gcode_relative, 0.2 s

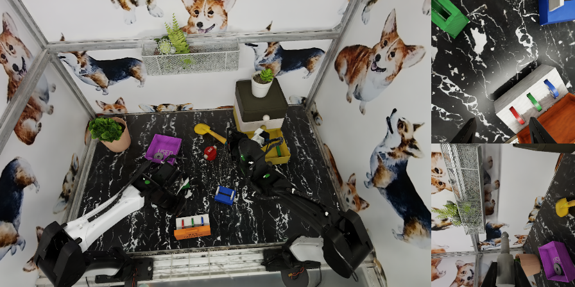R 386 -103 288, 95 27 -16, -13 -10 -99, 17. L 193 107 105, 7 -27 -96, -51 -83 20, 57. Camera -110 -26 954, 56 -3 -83, -6 -100 -1

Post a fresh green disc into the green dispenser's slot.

T1 G91 G1 X0.0 Y0.0 Z0.0 A0.0 B0.0 C0.0 S2.8
T2 G91 G1 X-23.5 Y-19.9 Z0.9 A4.0 B5.6 C11.2 S41.1
